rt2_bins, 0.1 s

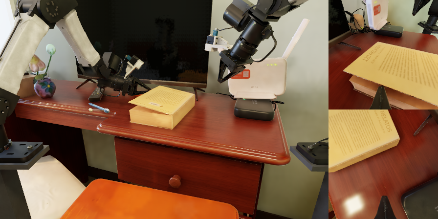R 255 -170 136, 39 38 -84, 70 -71 -1, 0. L 384 80 68, -5 -97 -26, -100 4 3, 0. Camera -410 -9 273, 94 3 -34, 3 -100 -1

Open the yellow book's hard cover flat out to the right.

0 128 128 128 128 128 128 255 128 128 128 128 128 128 255
